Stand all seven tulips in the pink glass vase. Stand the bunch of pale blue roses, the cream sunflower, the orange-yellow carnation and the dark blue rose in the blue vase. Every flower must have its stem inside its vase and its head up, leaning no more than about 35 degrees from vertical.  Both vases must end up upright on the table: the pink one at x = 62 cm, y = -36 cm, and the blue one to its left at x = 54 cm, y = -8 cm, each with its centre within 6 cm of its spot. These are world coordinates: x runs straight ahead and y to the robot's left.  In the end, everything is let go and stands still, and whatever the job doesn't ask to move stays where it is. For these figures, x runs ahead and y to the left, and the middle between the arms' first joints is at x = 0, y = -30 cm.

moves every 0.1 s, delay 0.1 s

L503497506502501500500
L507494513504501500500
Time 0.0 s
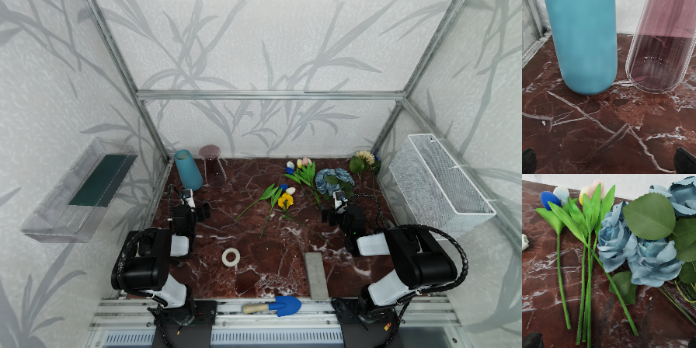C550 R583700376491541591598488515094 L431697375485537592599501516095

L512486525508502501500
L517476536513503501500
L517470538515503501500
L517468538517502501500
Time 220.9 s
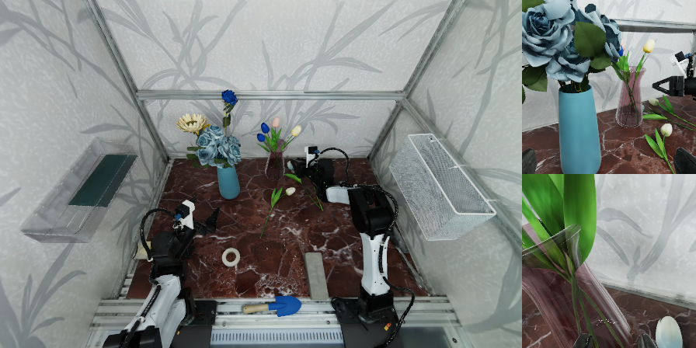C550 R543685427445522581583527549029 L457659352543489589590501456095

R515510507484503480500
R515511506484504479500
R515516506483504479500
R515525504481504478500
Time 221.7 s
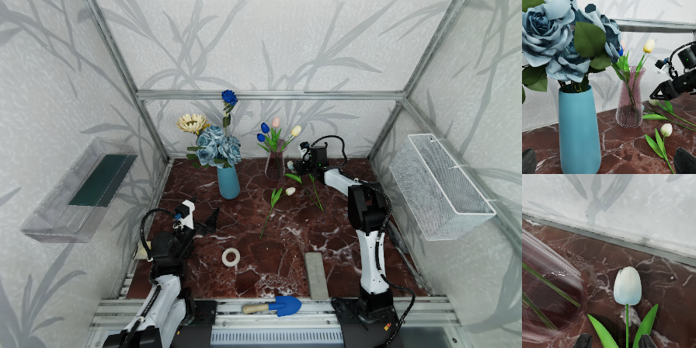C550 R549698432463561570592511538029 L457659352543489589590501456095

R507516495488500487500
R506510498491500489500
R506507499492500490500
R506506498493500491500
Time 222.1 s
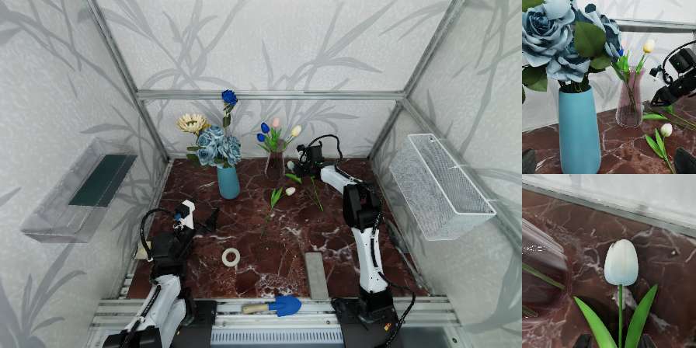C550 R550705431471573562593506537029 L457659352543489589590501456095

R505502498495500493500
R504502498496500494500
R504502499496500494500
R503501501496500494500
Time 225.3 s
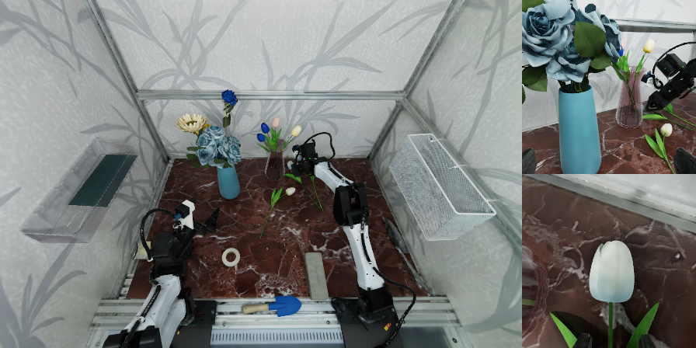C550 R549712436478580556593499536029 L457659352543489589590501456095

R498513503
R498516502
R498518501
R499518500497501500500
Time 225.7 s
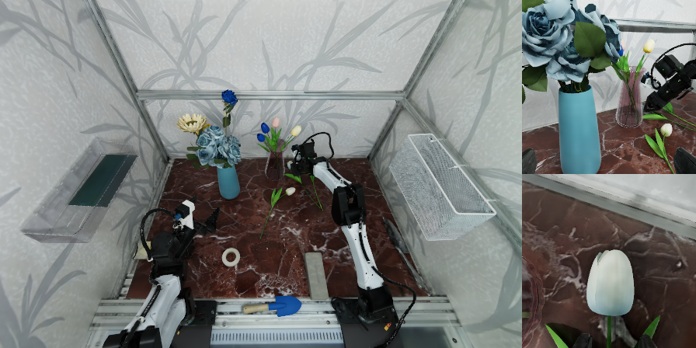C550 R549713438478579557593499536029 L457659352543489589590501456095

R499516499497501500500
R499514499
R499511499
R499510498
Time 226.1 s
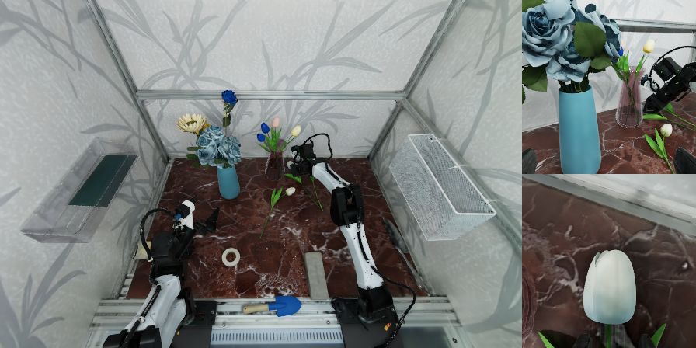C550 R548715439478579557593499536029 L457659352543489589590501456095

R499510497497501500495
R499510497497501500495
R499509497498500500494
R500507497498500500494
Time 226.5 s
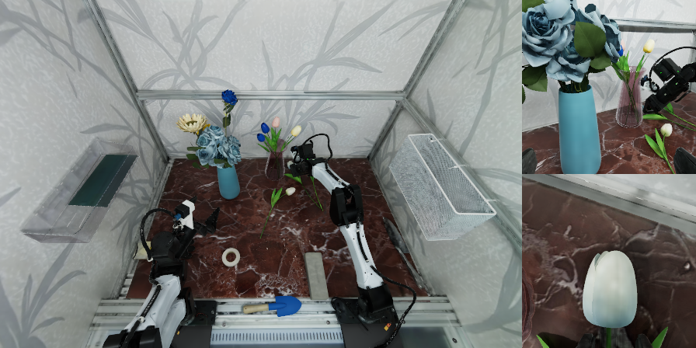C550 R548716439479580556593500536025 L457659352543489589590501456095

R500504498499500500494
R500504498499500500494
R500504499499500500494
R500503499499500500494
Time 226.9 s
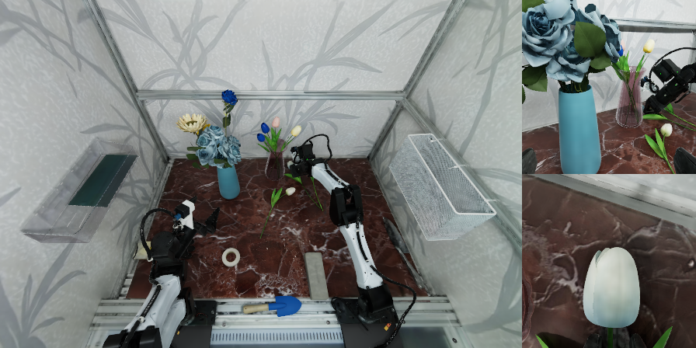C550 R548717439479580556593500536015 L457659352543489589590501456095

R500503499499500500494
R500501499500500500495
R501500500500500500495
R502500500500500500495
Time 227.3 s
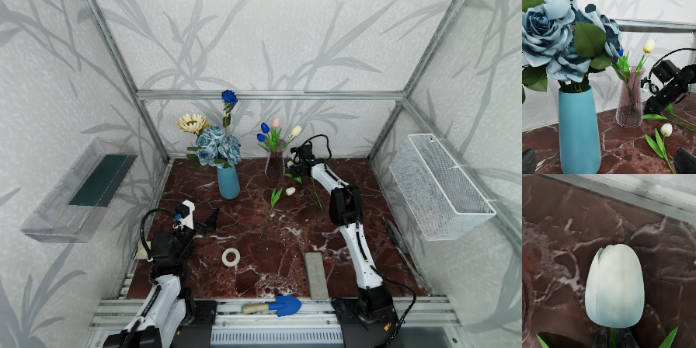C550 R548717438478581555593500536006 L457659352543489589590501456095

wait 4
R502500500500500499507
hold
hold
hold
R501495499
R501490498
R506476496501501502500
R512462494501502504500
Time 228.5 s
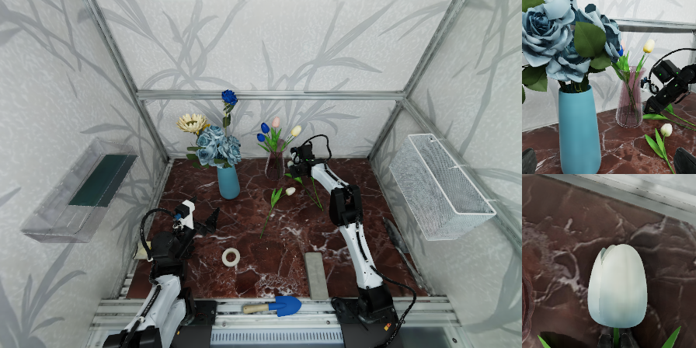C550 R548717438479581555593500536003 L457659352543489589590501456095

R520444492504504509500
R527427495509506515500
R521429503511505514500
R518414511518506517500
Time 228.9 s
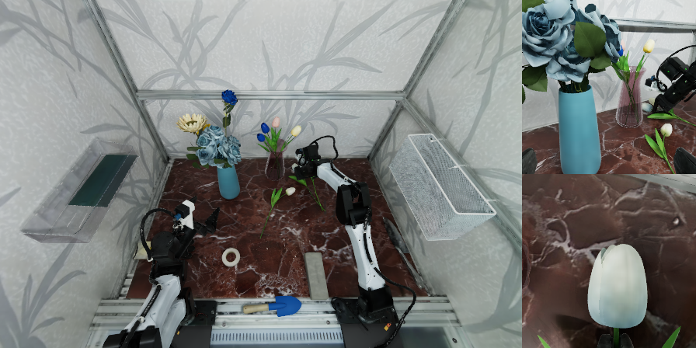C550 R555713431478583552595506532003 L457659352543489589590501456095

R504430514517503513500
R506428505517504515500
R505417504521504516500
R503426504518503514500
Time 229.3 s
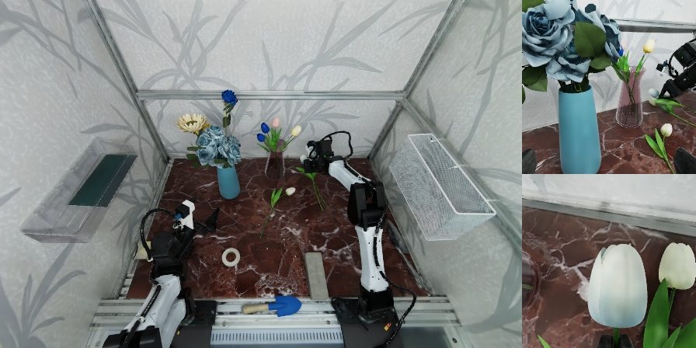C550 R560700432473575561596513526003 L457659352543489589590501456095

R506411508523505515500
R503425511520503512500
R502420504521504512500
R501410503524504513500
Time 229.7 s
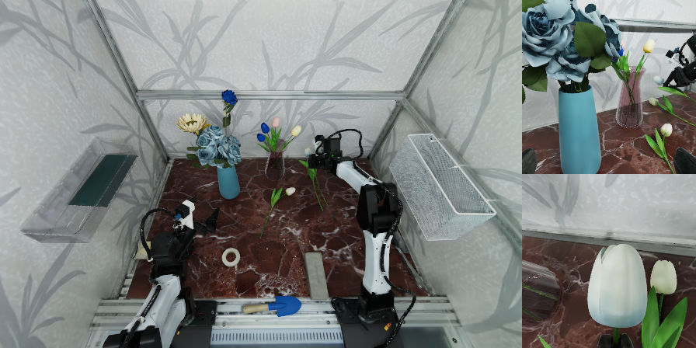C550 R563686431470564570595520523003 L457659352543489589590501456095

R500422502521503511500
R499410502525504512500
R499426504521503509500
R499421499523503510500
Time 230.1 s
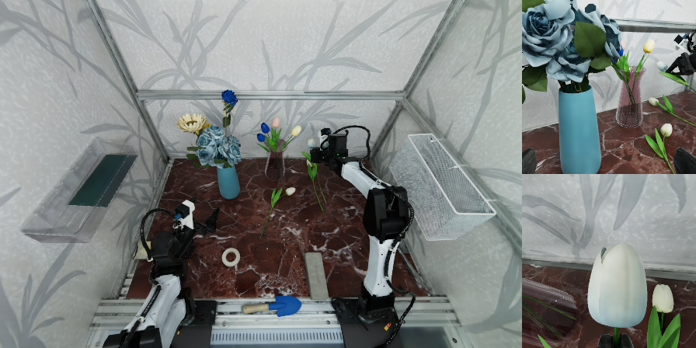C550 R563672431468551580594525522003 L457659352543489589590501456095

R497410498526504511500
R497421498523504509500
R496409498526505510500
R497425498522503507500
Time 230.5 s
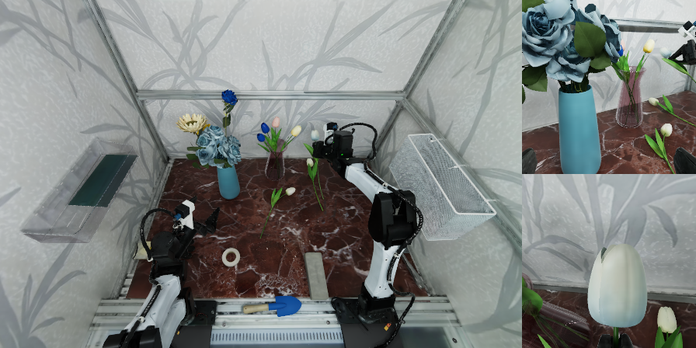C550 R563659431468537587593529522003 L457659352543489589590501456095

R493420495524503508500
R490412492527504509500
R491422493523503508500
R489413490526504509500
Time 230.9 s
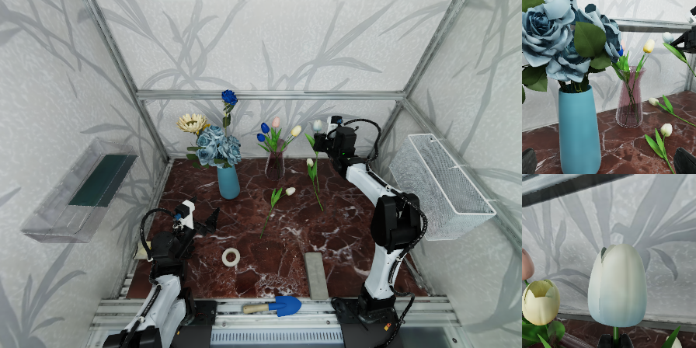C550 R562646431470522593592530523003 L457659352543489589590501456095

R494427492521503508500
R492418490525504509500
R494429490521503507500
R491417488526503508500
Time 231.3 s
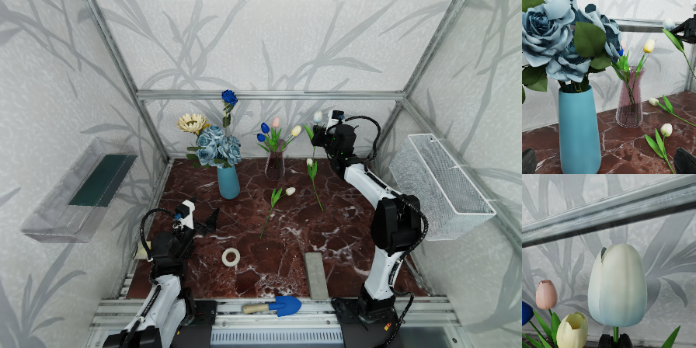C550 R559636431472509596592532524003 L457659352543489589590501456095

R494425488522502507500
R491412486527503509500
R494421487523503508500
R496429487520502507500
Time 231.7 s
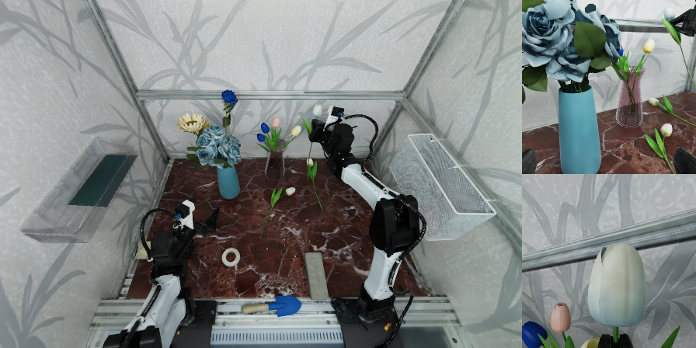C550 R556627431474497597591532526003 L457659352543489589590501456095

R493427487523502508500
R490421487527503509500
R490426487525502508500
R486431489527502509500
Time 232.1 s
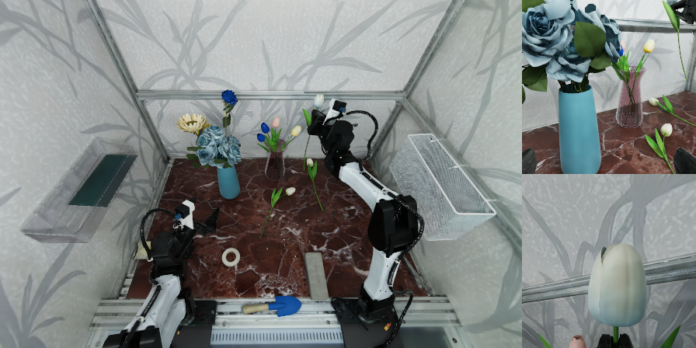C550 R554615430477481595590533528003 L457659352543489589590501456095

R485440491527504509500
R480445494529504510500
R477448492530504510500
R482453490528504508500
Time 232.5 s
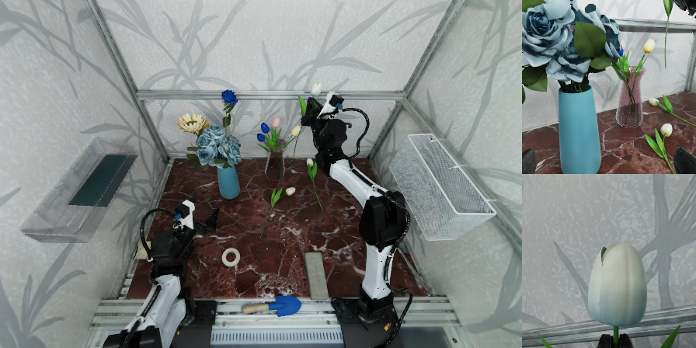C550 R547603430481460590588533534003 L457659352543489589590501456095

R490458488524504507500
R496463486520504506500
R497466486518503505500
R496470487516502504500
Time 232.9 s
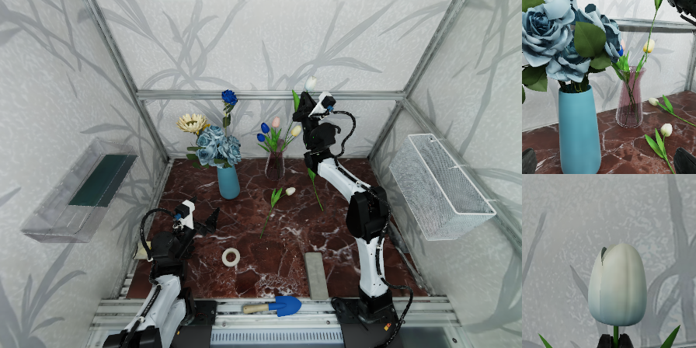C550 R542598431486444582587532537003 L457659352543489589590501456095

R493475489515502504500
R491479491514502504500
R492482491511501503500
R495484490508501502500
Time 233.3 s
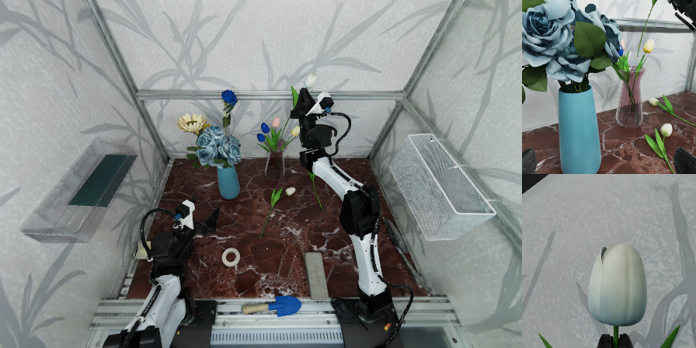C550 R541595431489436576587531539003 L457659352543489589590501456095

R499483490506501501500
R500482490506500501500
R499483490505500501500
R499484491505500501500
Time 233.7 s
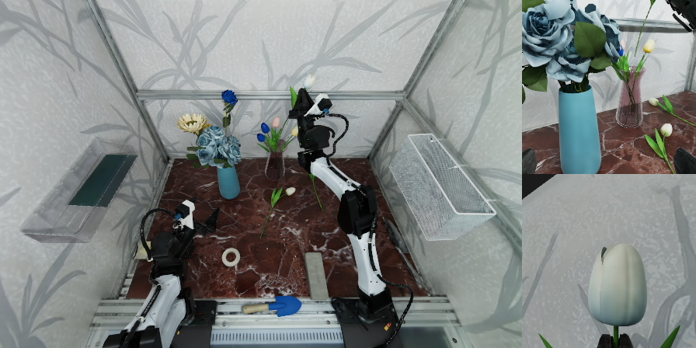C550 R540595430490434574587530539003 L457659352543489589590501456095

R499486492504500501500
R499490494
R499496497
hold
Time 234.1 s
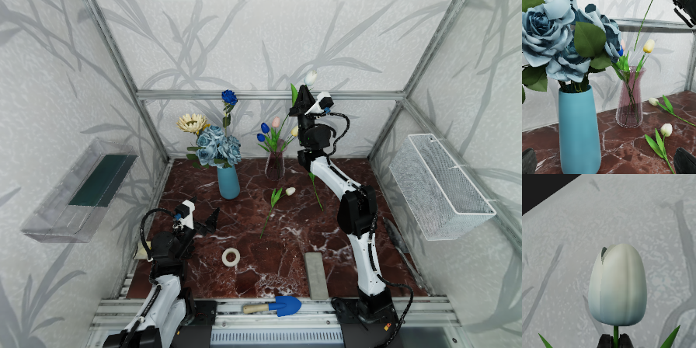C550 R540591428491431572587529540003 L457659352543489589590501456095

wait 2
R499503502498500500500
R498507505497499500500
R494515510493499499500
R491524516490498499500
R488536522487497498500
R486546526485497497500
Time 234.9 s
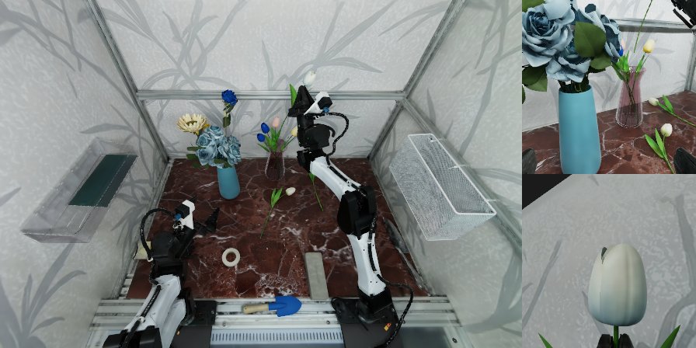C550 R539592429490433574587530539003 L457659352543489589590501456095

R486556529484497497500
R486563530484498496500
R487562528485498496500
R489564524487498496500
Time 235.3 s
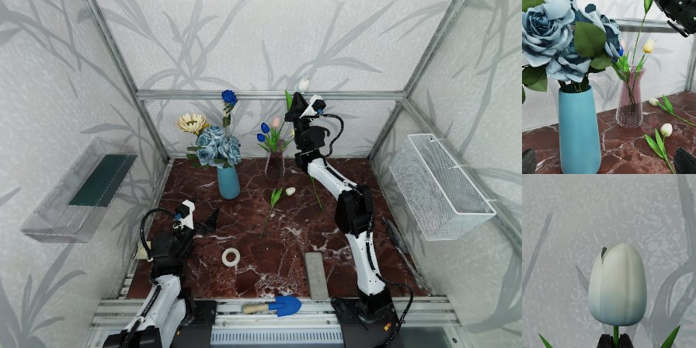C550 R536603435487441580587531537003 L457659352543489589590501456095

R491563519489498497500
R492562515491498498500
R493560509493498499500
R494557503495498500500
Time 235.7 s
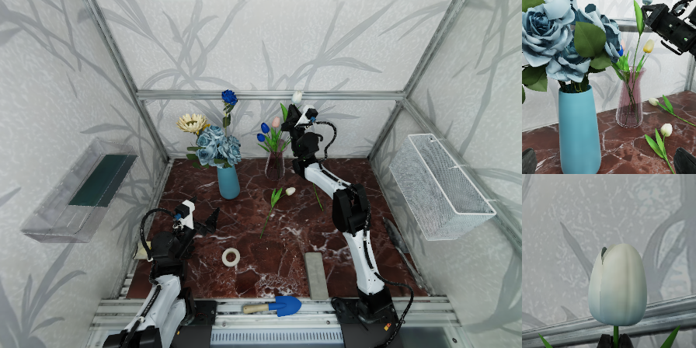C550 R534619440485451586589531534003 L457659352543489589590501456095

R495553498497498501500
R495546494
R497539492
R498533492
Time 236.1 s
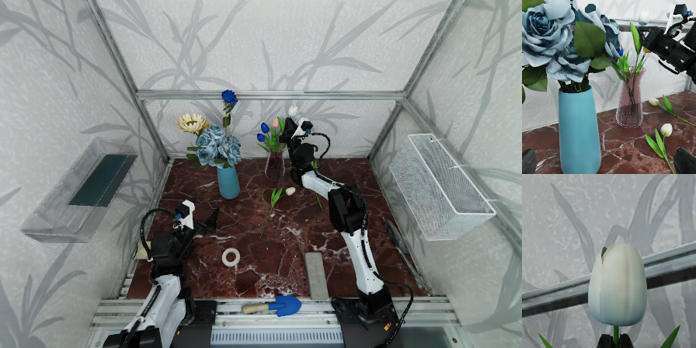C550 R532634440483455588589531534003 L457659352543489589590501456095

R499526492501499502500
R500522493
R501520494
R500519496
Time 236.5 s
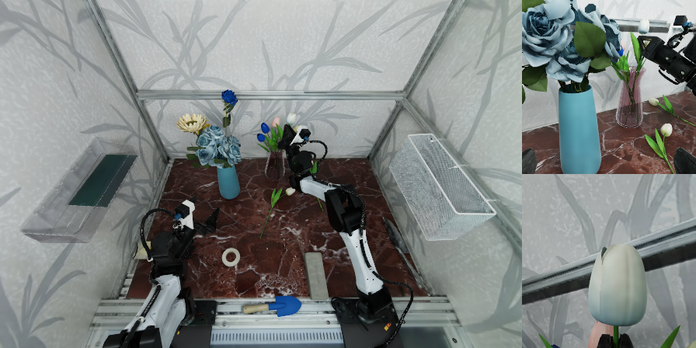C550 R531640438482454587588531535003 L457659352543489589590501456095

R500520496
R499522497
R499523497
R499523497498499500500
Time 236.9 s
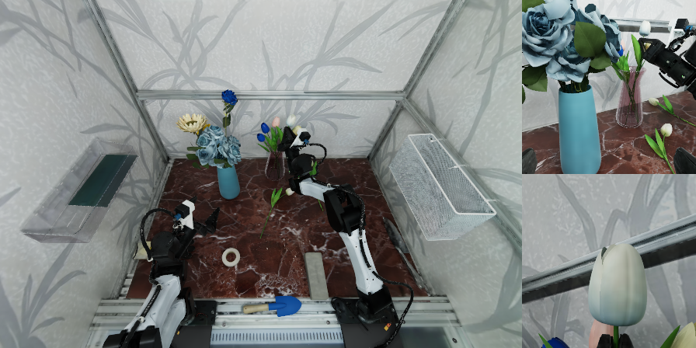C550 R531642436482453586588532535003 L457659352543489589590501456095

R500521498
R500518499498499500524
R500514499498500500524
R501514500498500500514
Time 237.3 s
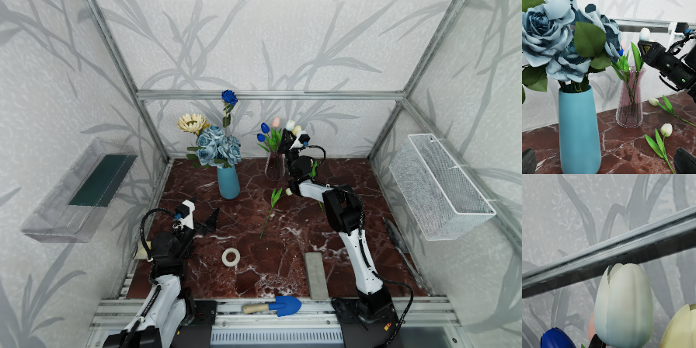C550 R531644436482453587588532535025 L457659352543489589590501456095

R500514500
R500513500
R500512500
R500509500
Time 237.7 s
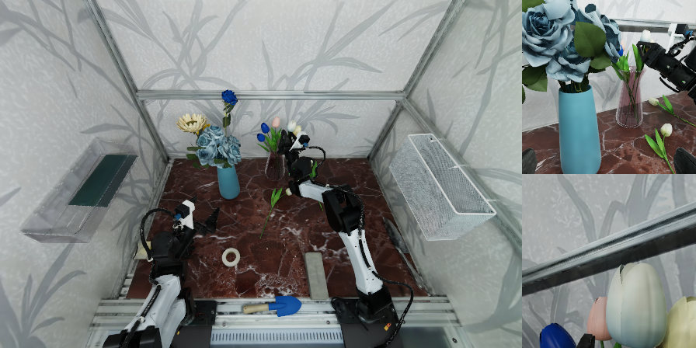C550 R531646436482455587588531535026 L457659352543489589590501456095

R500504500
hold
hold
R501498494
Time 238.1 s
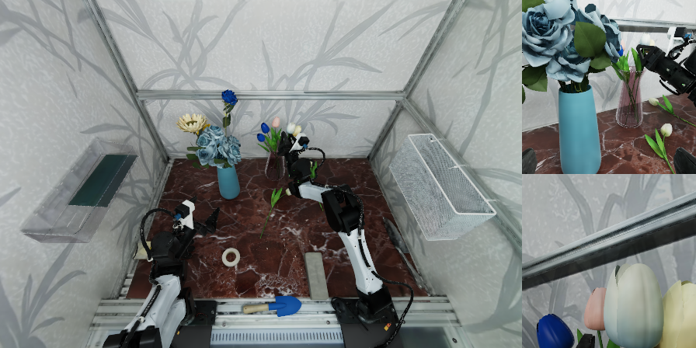C550 R531648436482455588588532534026 L457659352543489589590501456095

R502498488
R506495476
R509482465
R515475465500500501500
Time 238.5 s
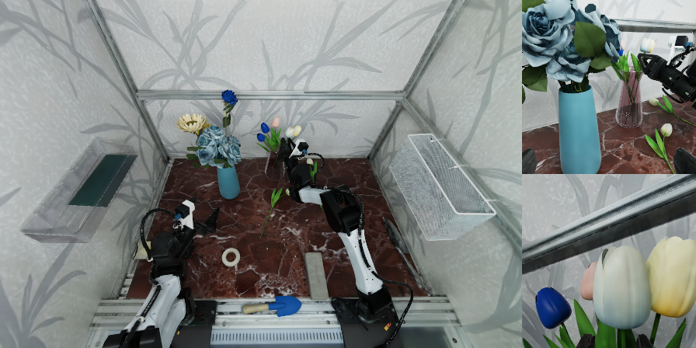C550 R531656432481460590589532533026 L457659352543489589590501456095

R519472469498501500500
R525480483493501498500
R528494495487502495500
R529511505482502493500
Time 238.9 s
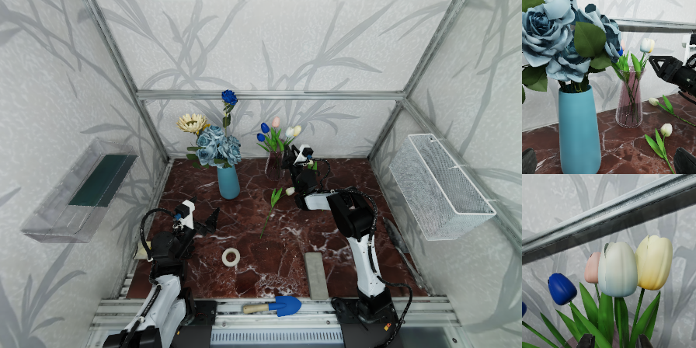C550 R535656423479468592590532531026 L457659352543489589590501456095

R532523510477502491500
R531529511475501490500
R528530510474500490500
R525529508474499490500
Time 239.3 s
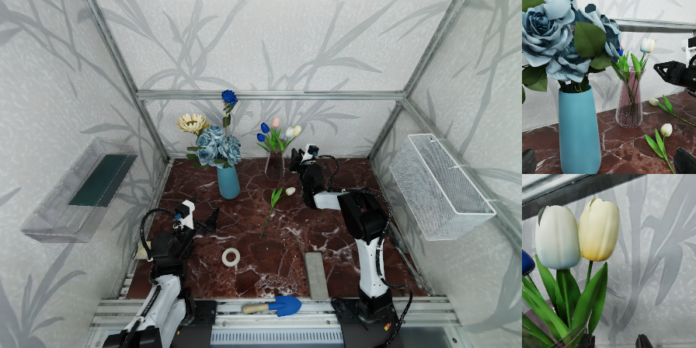C550 R544666426481491598593529521026 L457659352543489589590501456095

R525529507474499490500
R526528507474499490500
R526522509476500490500
R526518509477500490500
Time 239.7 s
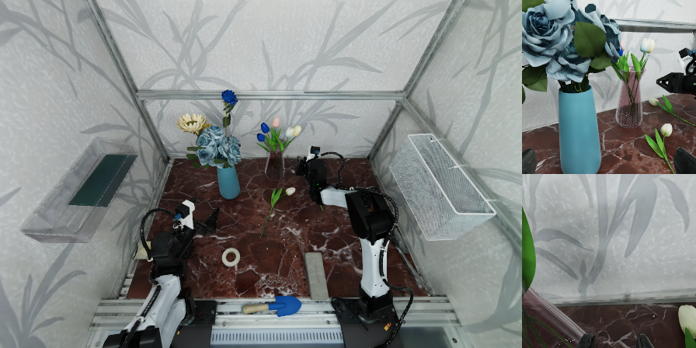C550 R552681428483521596596524512026 L457659352543489589590501456095

R526520509477499490500
R526528508475499489500
R527538506472499488500
R527547504471499488500
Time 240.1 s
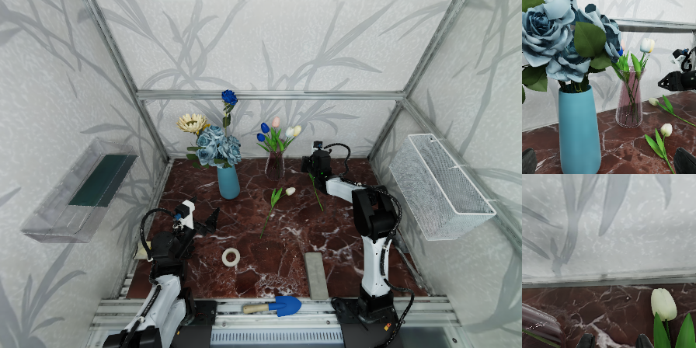C550 R559686433487541590598517506026 L457659352543489589590501456095

R525547500472499489500
R522537497476499491500
R519527496480499493500
R516519497484499494500
